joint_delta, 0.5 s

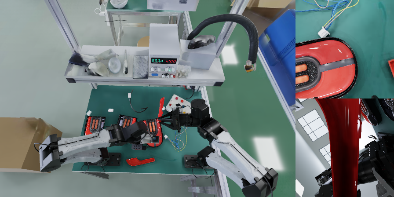R joints 34 47 39 -17 -49 98, 142 -30 271, 7 96 -27, -48 -21 -85, 18. L joints -67 57 35 -35 7 27, 83 33 113, 11 -54 -83, -99 5 -16, 55. Camera -147 31 971, 50 1 -86, 2 -100 1

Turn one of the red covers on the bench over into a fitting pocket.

R514472464561469558494 L645368369732669704499
